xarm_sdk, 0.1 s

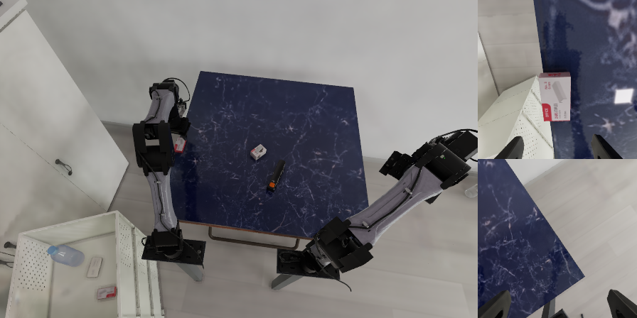R 194 -431 311, 38 -29 -88, -60 -80 0, 92. L 429 300 77, -1 0 -100, -10 -100 0, 63. Camera -174 11 947, 51 3 -86, 9 -100 2
right.set_servo_cartesian([194.2, -431.3, 310.6, 179.7, -28.4, -36.5])
right.set_gripper_position(850)
left.set_servo_cartesian([429.3, 299.6, 77.1, 180.0, 0.6, -5.5])
left.set_gripper_position(584)

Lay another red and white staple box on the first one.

right.set_servo_cartesian([194.3, -431.1, 310.5, 179.7, -28.4, -36.5])
left.set_servo_cartesian([431.4, 302.4, 64.3, 179.9, 0.7, -5.1])
left.set_gripper_position(590)
